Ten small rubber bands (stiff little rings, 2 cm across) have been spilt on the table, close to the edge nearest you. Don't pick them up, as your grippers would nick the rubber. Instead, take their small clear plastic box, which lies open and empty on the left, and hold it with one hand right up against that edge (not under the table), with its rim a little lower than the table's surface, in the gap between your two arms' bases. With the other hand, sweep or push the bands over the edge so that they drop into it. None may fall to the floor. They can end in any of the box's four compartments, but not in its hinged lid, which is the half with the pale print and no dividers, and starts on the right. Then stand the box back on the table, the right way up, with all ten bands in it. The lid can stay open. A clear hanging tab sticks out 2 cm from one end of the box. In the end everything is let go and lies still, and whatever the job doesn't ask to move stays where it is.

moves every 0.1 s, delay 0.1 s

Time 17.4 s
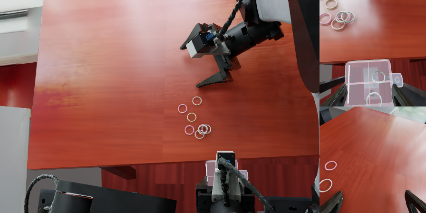C571 R490680327415547476466488593093 L507688266502576565600501496067

R491485506499501504500
R493485506499501504500
R493485506499501504500
R493484506500501505500
R494485504500501504500
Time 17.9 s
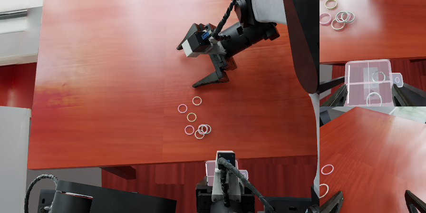C571 R489680328415547476467488594093 L507688266502576565600501496067

R496487502499501504500
R497487501499500504500
R497488501500500504500
R498490500
R500494498
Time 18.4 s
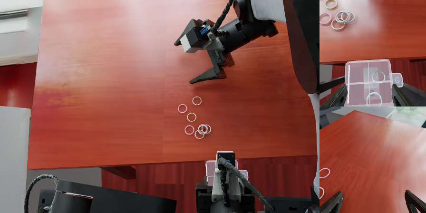C571 R488678329414545476468487594093 L507688266502576565600501496067

R500496498
R501497498
R501497499
R501497499
R501498499
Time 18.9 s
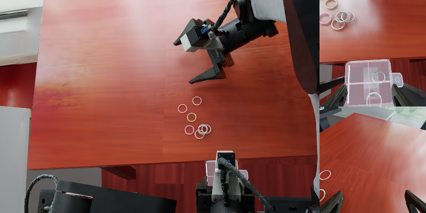C571 R488677329413544476468488594093 L507688266502576565600501496067

hold
R501502499
R501503499
R501502499
R501502499
hold
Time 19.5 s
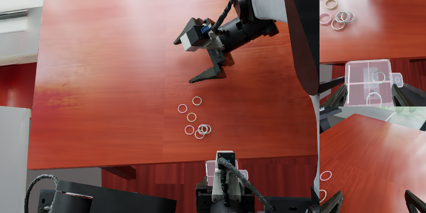C571 R488677329413544476468488594093 L507688266502576565600501496067

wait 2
R502508498 L499498498
R505514496 L497496495
R505516494 L492496495
R503516494 L486496496
R501514492 L482496498
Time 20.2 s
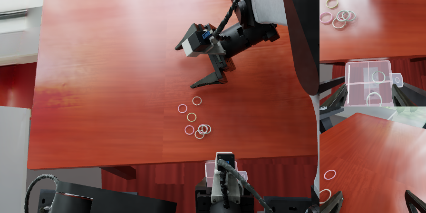C571 R489679326414544475467489594093 L506689265501576565600503496067

R501511491 L482494499
R501507485 L490493501
R502506479 L496494502499500497500
R502507474502500498500 L500495502499500497500
R501506474502500497500 L502495500499500497500
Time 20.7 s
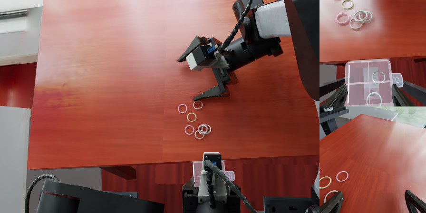C571 R490681317412541475468489594093 L500688266500576565600504496067

R500506475503500497500 L503495500499500497500
R500506476503501497500 L504495500499500497500
R500506477504501498500 L504495500499500497500
R500506478504501498500 L503495500
R500506485504501498500 L501498500
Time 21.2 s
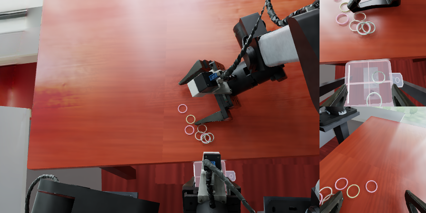C571 R490681304413541474468489594093 L501687266502576565600501496067

R499506491503501497500
R499504499503501497500
R499503502503501497500
R499503503502501497500
R499504504502501498500
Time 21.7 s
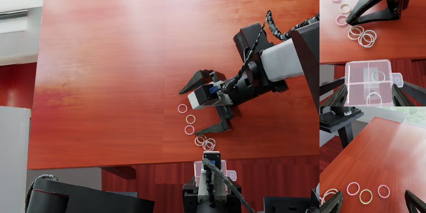C571 R490680300413542475468488594093 L501687266502576565600501496067

R499504503
R500504503
R500504502
R500504502
R500504502
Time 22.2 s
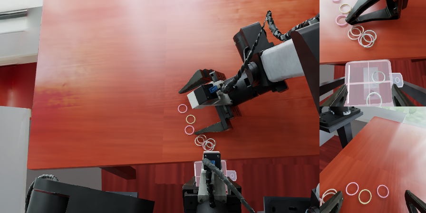C571 R490680301413542476468488594093 L501687266502576565600501496067

R500503502
R500503501
R500503501
R500503501
R501503501
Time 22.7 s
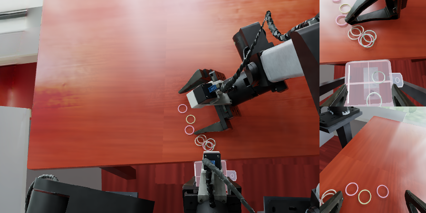C571 R490680301413543476469489594093 L501687266502576565600501496067

R501503501
R501503501
R501502501
R500502501
R500502501
R500502501
R500502501
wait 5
R501503494
R501504487
R502504480
R502506475
R503507471495500497500
R504508470494501496500
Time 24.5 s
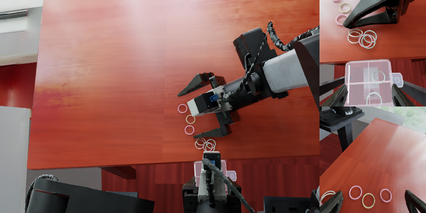C571 R489679297412542478468480593093 L501687266502576564600501496067

R505508469493501495500
R506509469492501495500
R506508469492501495500
R507508468491502495500
R507506473491501495500
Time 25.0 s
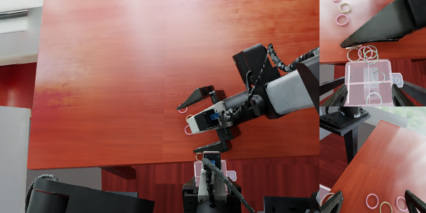C571 R489679289412542479468479592093 L501687266502576564600501496067

R506504479491501495500
R505499492491501496500
R504495498491501496500
R504490511491501497500
R502484523492501498500
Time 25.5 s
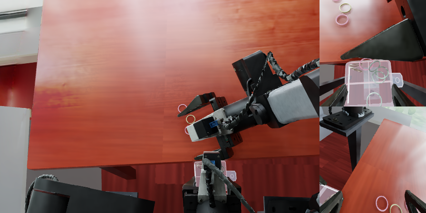C571 R489680288414546478467483593093 L501687266502576564600501496067

R499478535493501500500
R498477539491501502500
R496481542488500502500
R494485545487500503500
R487491547487500503500
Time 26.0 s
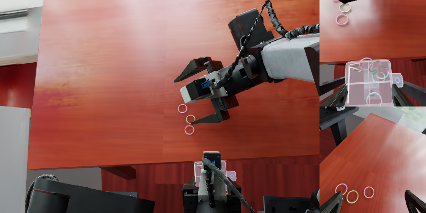C571 R488674310415550481467478592093 L501687266502576564600501496067

R483496546487500504500
R480503529487500504500
R479507514487501504500
R487503499487501504500
R490497496488501505500
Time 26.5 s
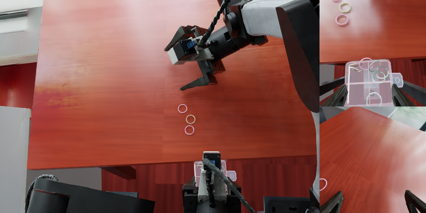C571 R482679325416550479466481592093 L501687266502576564600501496067

R494491498490501505500
R496489500491502505500
R497489499490502505500
R497490498490502505500
R497491497491501505500
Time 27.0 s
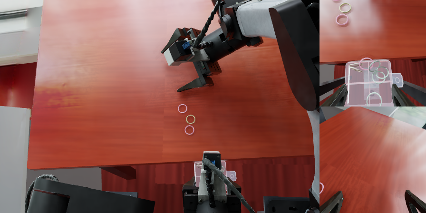C571 R481679326416550479467483593093 L501687266502576564600501496067

R498492496492501505500
R498493496494500505500
R499493497496500504500
R499495498498499503500
R499498499
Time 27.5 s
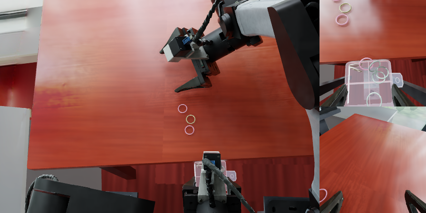C571 R480677324414545476468489594093 L501687266502576564600501496067

hold
hold
hold
hold
R501507498 L498499498
R502514496 L497500495
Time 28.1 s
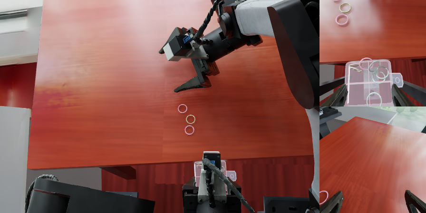C571 R480677324413544475468489594093 L501687266502576564600501496067

R502516494 L490500495
R502517491 L483499496
R502513487 L478499496
R502509486 L481495496
R503507477 L491493498499500496500
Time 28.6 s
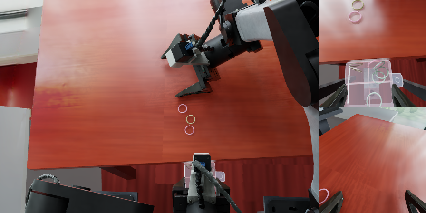C571 R480680321412541475468489594093 L494689266499576565600505496067

R504507469503501497500 L498494501499500496500
R504507463504501495500 L503495501499500496500
R502506464505501495500 L504496499499500497500
R502505467506501495500 L504495499499500497500
R502505468506501495500 L504495499
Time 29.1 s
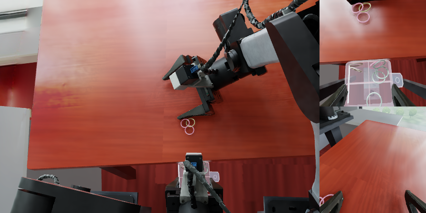C571 R481681307412539473468491594093 L492688266500576565600504496067

R502505477506502495500 L504495499
R501505486506502495500 L504495500
R501504496506502495500 L503496500
R501502500506502495500 L502497500
R501503500505502495500
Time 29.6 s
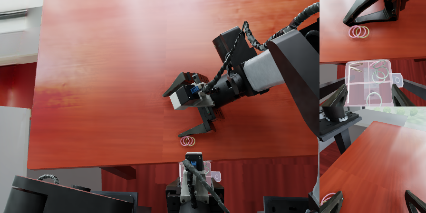C571 R481681300412539473467491594093 L493687266502577564600501496067

R501503501505502495500
R501503501505502496500
R501503501505502496500
R501503500506502496500
R501503501505501496500
